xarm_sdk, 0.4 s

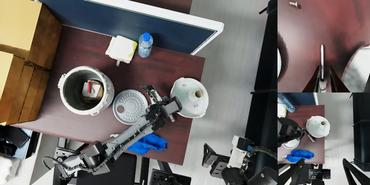R 274 -307 306, 46 1 -89, -1 -100 -2, 93. L 405 -123 26, 36 -17 -92, 65 -66 37, 24. Camera 375 6 836, 6 0 -100, 22 -97 1
right.set_servo_cartesian([274.2, -306.7, 305.5, -179.0, -27.6, -0.8])
right.set_gripper_position(850)
left.set_servo_cartesian([405.0, -122.9, 26.1, 157.9, -7.3, 47.3])
left.set_gripper_position(222)

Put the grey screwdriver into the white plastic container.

left.set_servo_cartesian([404.6, -122.7, 25.0, 158.4, -7.3, 47.3])
left.set_gripper_position(53)
